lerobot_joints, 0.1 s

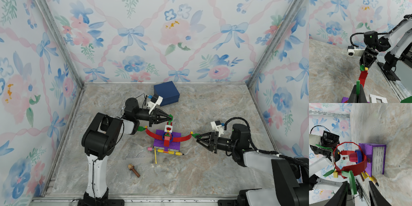R joints 4 80 21 27 -60 58, 274 -136 109, 35 90 -27, -5 -27 -96, 32. L joints -20 119 60 68 80 -28, 348 3 179, -18 -98 3, -92 18 34, 4. Camera -119 70 881, 62 0 -78, 0 -100 0
{"right_j1.pos": 4.2, "right_j2.pos": 80.0, "right_j3.pos": 20.9, "right_j4.pos": 27.2, "right_j5.pos": -60.3, "right_j6.pos": 58.3, "right_grip.pos": 35, "left_j1.pos": -20.0, "left_j2.pos": 118.8, "left_j3.pos": 60.2, "left_j4.pos": 68.2, "left_j5.pos": 80.4, "left_j6.pos": -28.3, "left_grip.pos": 4}

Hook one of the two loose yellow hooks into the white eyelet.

{"right_j1.pos": 4.4, "right_j2.pos": 80.1, "right_j3.pos": 22.2, "right_j4.pos": 28.6, "right_j5.pos": -59.6, "right_j6.pos": 59.9, "right_grip.pos": 36, "left_j1.pos": -20.0, "left_j2.pos": 118.8, "left_j3.pos": 60.2, "left_j4.pos": 68.2, "left_j5.pos": 80.4, "left_j6.pos": -28.3, "left_grip.pos": 0}
